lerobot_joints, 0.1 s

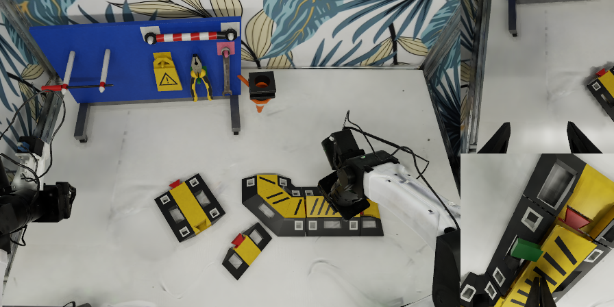R joints 16 93 57 -47 5 76, 290 -232 55, 12 -3 -99, -86 -51 -9, 0. L joints 19 57 58 -57 12 16, 252 357 218, 57 -1 -82, -1 -100 0, 58. Camera -10 -2 861, 48 2 -88, 1 -100 -2
{"right_j1.pos": 16.1, "right_j2.pos": 93.3, "right_j3.pos": 57.2, "right_j4.pos": -46.6, "right_j5.pos": 4.7, "right_j6.pos": 75.7, "right_grip.pos": 0, "left_j1.pos": 19.1, "left_j2.pos": 57.2, "left_j3.pos": 58.2, "left_j4.pos": -57.1, "left_j5.pos": 12.0, "left_j6.pos": 15.7, "left_grip.pos": 64}

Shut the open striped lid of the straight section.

{"right_j1.pos": 15.7, "right_j2.pos": 95.7, "right_j3.pos": 58.9, "right_j4.pos": -44.9, "right_j5.pos": 2.9, "right_j6.pos": 75.7, "right_grip.pos": 0, "left_j1.pos": 19.1, "left_j2.pos": 57.2, "left_j3.pos": 58.2, "left_j4.pos": -57.1, "left_j5.pos": 12.0, "left_j6.pos": 15.7, "left_grip.pos": 64}
